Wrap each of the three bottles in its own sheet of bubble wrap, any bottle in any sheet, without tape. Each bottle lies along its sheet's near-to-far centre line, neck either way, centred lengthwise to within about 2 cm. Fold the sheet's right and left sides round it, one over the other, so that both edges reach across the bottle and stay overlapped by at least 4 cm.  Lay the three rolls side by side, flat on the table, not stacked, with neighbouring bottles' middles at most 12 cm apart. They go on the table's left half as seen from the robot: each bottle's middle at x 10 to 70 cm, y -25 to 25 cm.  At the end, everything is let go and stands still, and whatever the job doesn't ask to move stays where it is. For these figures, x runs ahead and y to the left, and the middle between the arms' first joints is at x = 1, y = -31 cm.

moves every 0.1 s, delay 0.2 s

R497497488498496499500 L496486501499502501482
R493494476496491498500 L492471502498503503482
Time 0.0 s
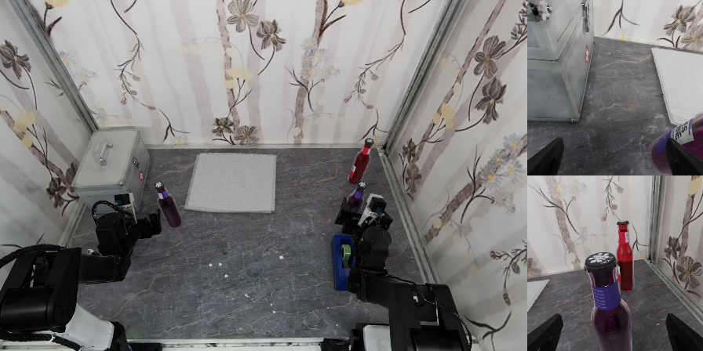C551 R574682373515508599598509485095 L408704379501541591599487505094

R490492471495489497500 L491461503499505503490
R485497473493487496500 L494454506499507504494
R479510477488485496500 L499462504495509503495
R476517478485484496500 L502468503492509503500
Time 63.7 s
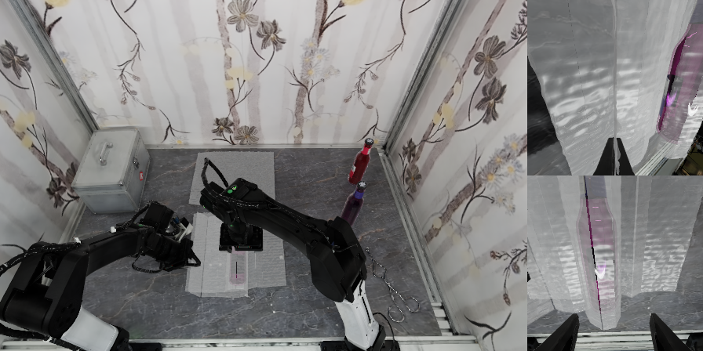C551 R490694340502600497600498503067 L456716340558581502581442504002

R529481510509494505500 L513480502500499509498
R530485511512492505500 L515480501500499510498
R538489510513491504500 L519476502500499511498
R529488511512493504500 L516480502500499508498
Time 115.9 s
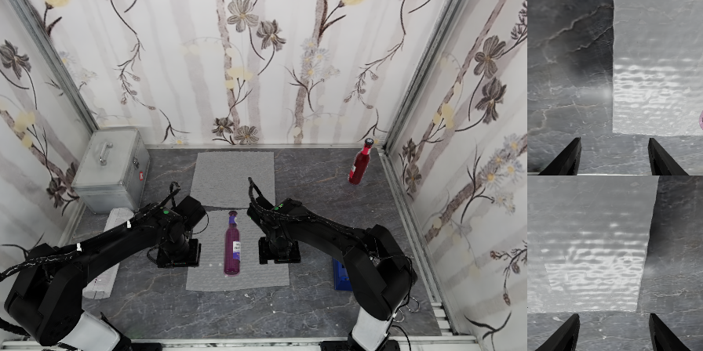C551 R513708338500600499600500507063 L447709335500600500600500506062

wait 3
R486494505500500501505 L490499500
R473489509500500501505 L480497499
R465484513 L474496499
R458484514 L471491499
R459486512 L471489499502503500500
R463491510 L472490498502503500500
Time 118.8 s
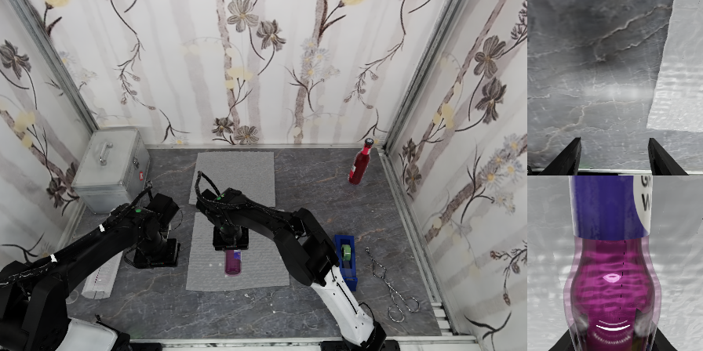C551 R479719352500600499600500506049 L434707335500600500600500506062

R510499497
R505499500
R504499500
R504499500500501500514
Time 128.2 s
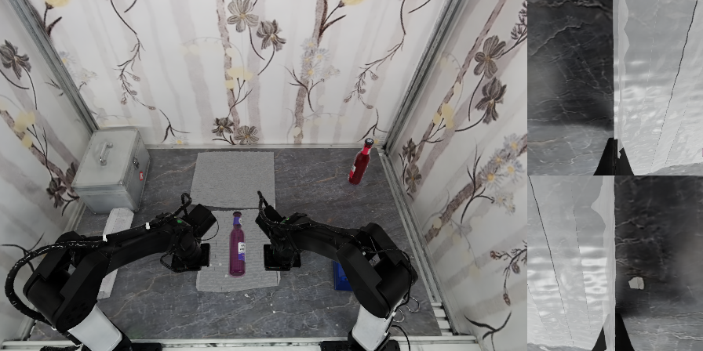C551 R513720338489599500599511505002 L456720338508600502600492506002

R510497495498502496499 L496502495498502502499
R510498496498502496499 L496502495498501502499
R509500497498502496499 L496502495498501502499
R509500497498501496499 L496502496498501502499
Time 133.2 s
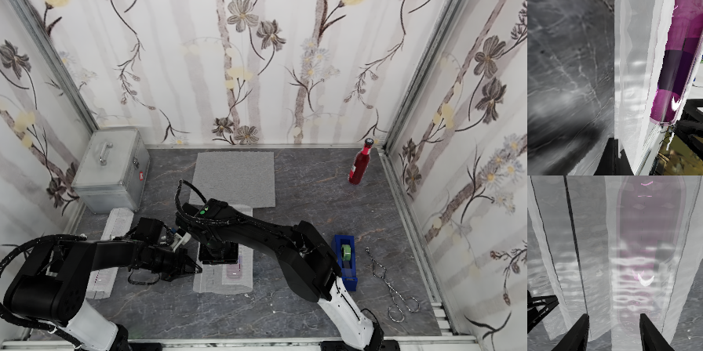C551 R474707338504600502600496503046 L458719336579561502561421504002

R478500494498498505500 L500501498
R477499494498498506500 L500501496
R477499494498498506500 L501501496
R477499494498498506500 L501501496
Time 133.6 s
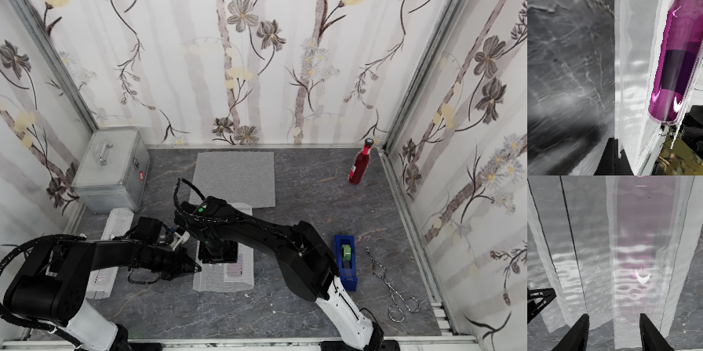C551 R474705337505600501600494503046 L457719337578562504562422505002

R476502494498498507500 L501501496
R477506494498498506500 L501501496
R477508494498498506500 L501501496
R477508494498498507500 L501501497
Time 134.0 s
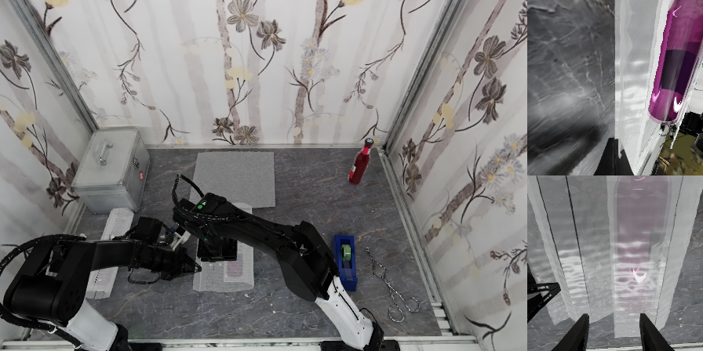C551 R474703337506600501600494503046 L457719337578562504562422505002

R476508494499498507500 L501501497
R476508495499498507500 L500501497
R478508496499498506500 L500501497
R482505497500499505500 L500500498
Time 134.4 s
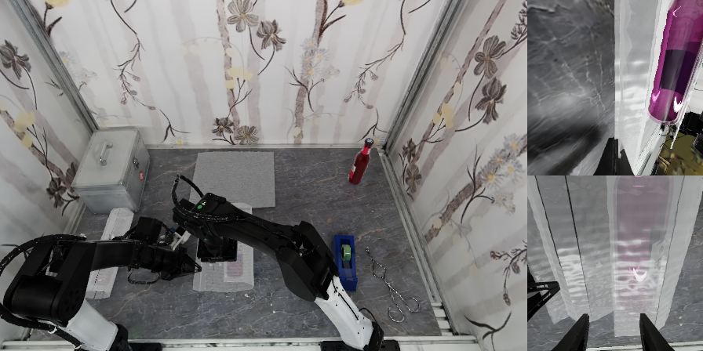C551 R474703337505600499600495504046 L457719337578562504562422505002

R488501499500499504500
R494498501
R498498502
hold
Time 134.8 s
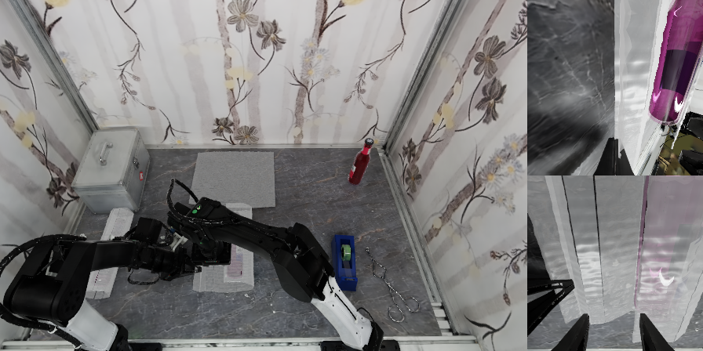C551 R469705335501600498600499505046 L457720337578562504562422505002

R502500501
R502500500
R502500500
R502500500
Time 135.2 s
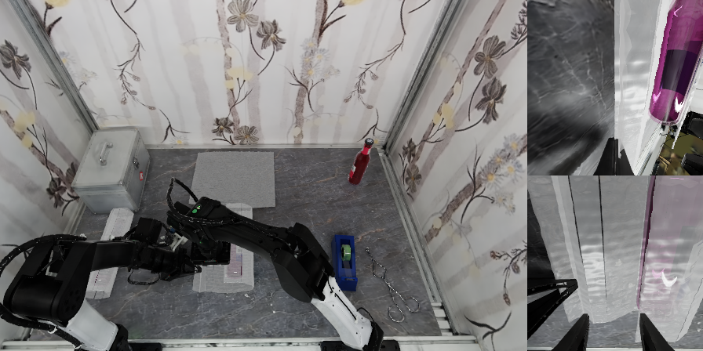C551 R468705335500600498600500505046 L457720336578562504562422505002

R502500500
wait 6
R515495504500500504483
R528491508500500508483
R534485509500500512491
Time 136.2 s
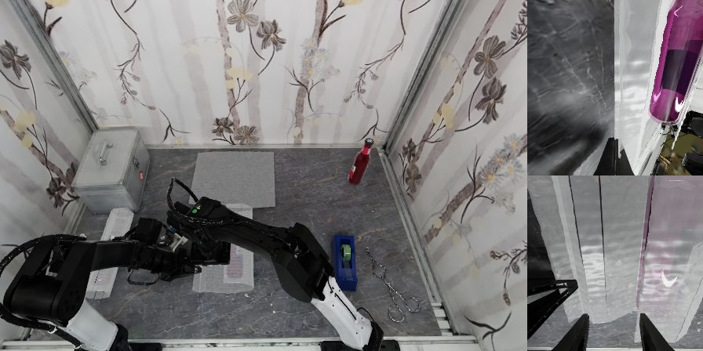C551 R469706335500600498600500505042 L457720336578562503562422504002

R533477514502500517486
R532481512503499518486
R529488507503497518492
R527494505502496519491
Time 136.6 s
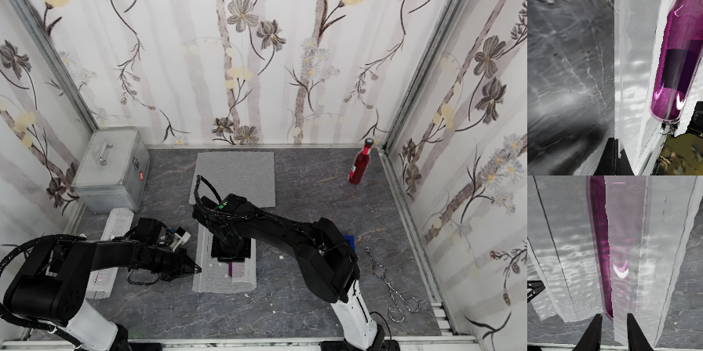C551 R483704337495600496600505502020 L457720336578562503562422504002

R526497505503496520491
R522497505503496519500
R515507506503496520496
R507517506504496521500
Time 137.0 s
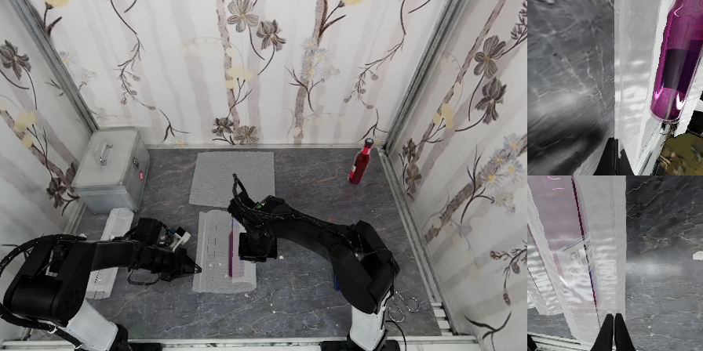C551 R497706338483598496599517500004 L457720336578562503562422504002

R501518505504495519500
R492523506504496517500
R482523509506496517500
R481519509506496514500
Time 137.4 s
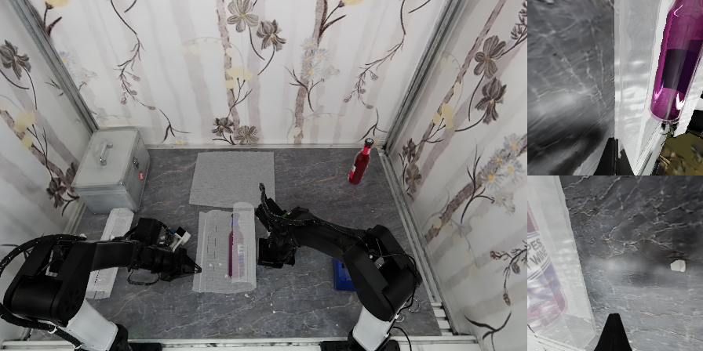C551 R505714337471596494596529499000 L457720336578562503562422504002

R481514508504497510500
R480507508503498508500
R478501507503498507500
R477499504502499505500
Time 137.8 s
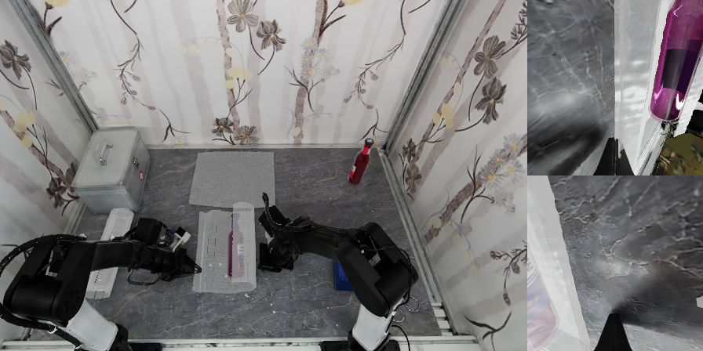C551 R503721338463593496593537502000 L457720336578562503562422504002

R479496502501499504500
R481493501500499503500
R485488502
R486484502
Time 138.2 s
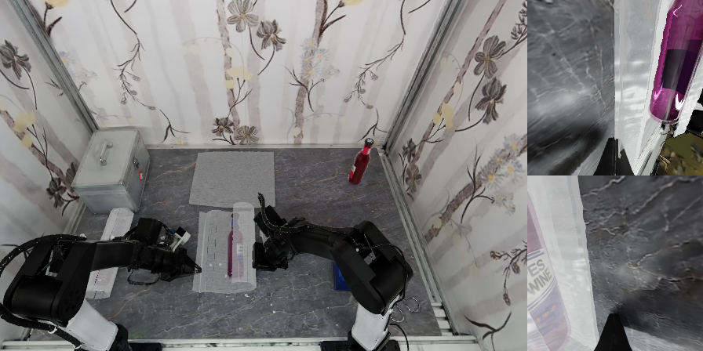C551 R498721339460592497592540504000 L457720336578562503562422504002

R486481501500500499500
R487479500500499496500
R487476500501499490500
R490476499501500485500
